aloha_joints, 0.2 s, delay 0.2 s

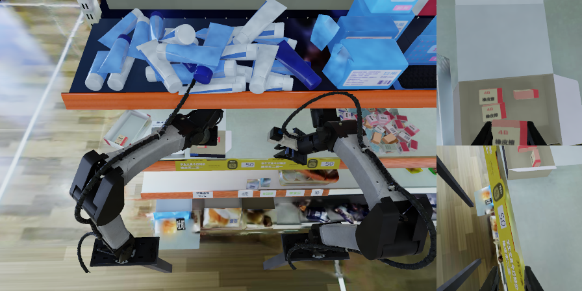R joints 5 77 62 -57 -35 -70, 268 -190 109, 20 60 -78, 98 -20 9, 27. L joints -42 102 81 -40 -13 -33, 351 45 82, 50 -15 -85, -13 -99 9, 34. Camera -111 25 824, 49 -3 -87, -3 -100 1
[-0.737, 1.775, 1.414, -0.705, -0.229, -0.568, 0.37, 0.080, 1.350, 1.081, -1.002, -0.618, -1.221, 0.29]

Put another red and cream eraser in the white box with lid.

[-0.784, 1.960, 1.620, -0.890, -0.257, -0.689, 0.13, 0.080, 1.350, 1.081, -1.002, -0.618, -1.221, 0.29]
